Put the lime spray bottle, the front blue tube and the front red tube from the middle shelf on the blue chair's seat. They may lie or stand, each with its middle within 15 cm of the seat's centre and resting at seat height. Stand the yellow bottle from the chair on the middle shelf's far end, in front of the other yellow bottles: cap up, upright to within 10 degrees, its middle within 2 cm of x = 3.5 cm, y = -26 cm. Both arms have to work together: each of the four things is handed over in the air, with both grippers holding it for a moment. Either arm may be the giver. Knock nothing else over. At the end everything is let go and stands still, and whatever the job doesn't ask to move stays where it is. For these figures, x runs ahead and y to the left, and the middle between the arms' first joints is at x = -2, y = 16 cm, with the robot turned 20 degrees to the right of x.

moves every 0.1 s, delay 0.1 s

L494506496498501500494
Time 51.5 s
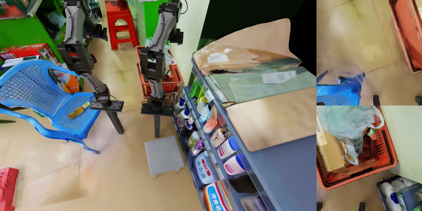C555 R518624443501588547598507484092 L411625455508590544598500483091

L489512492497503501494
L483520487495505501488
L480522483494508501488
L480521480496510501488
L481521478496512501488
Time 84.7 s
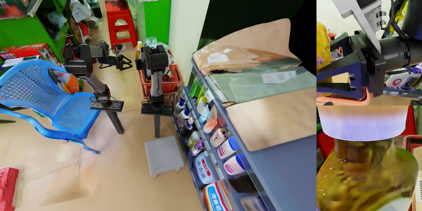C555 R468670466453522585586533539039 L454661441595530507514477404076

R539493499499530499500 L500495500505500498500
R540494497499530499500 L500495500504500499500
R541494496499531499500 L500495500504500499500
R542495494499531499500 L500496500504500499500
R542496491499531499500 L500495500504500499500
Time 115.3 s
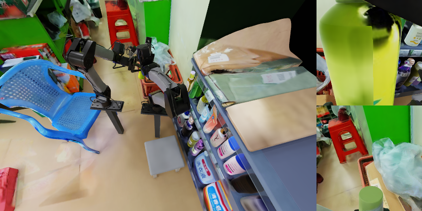C555 R481640449491520597594534502021 L474665438595528486492480402076

R501479501507501504500 L501502502
R501480501507501504500 L501502502
R501480501507501504500 L501502502
R501481500506501504500 L501502502
R501482500506501504500 L501502502
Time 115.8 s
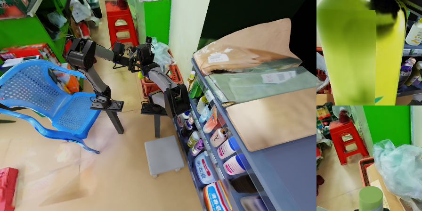C555 R480639449490519598594535502021 L474665438595528486492480402076

R501482500506501504500 L501502502
R501482500505501503500 L501502501
R501482500506501503500
R501483500505501504500
R502483500505501504500
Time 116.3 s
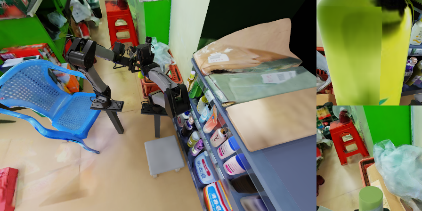C555 R480639449490519598594535503021 L474665439595529487492481402076

R502482500506501504500
R502483500505501503500 L500500500499501500494
R502483500505501503500 L500500500499501500494
R502482500506501503500 L500500500499501500488
R502483500505501503500 L500498500500501499488
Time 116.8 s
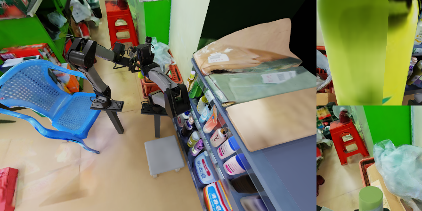C555 R480639449490519598594535503021 L474666439595529487492480402067

R502482500505501504500 L500497500500500499488
R502482500506501504500 L500497500500501499488
R502483500505501503500 L500497500500501499488
R502482500505501503500 L500497499500501499488
R502483500505501504500 L500497499500501499488
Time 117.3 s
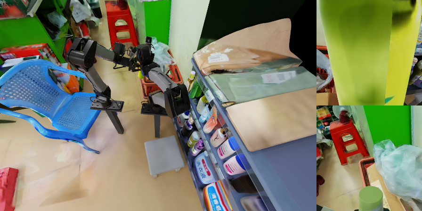C555 R480639449490519598594535503021 L474666439595529487493481402044

R502482500506501504500 L500497498499501499488
R502483500505501503500 L500497498499501499488
R502482500505501503500 L500496498499501499494
R502483500505501503500 L500496498499501499494
R502483500505501503500 L500496498499501499494
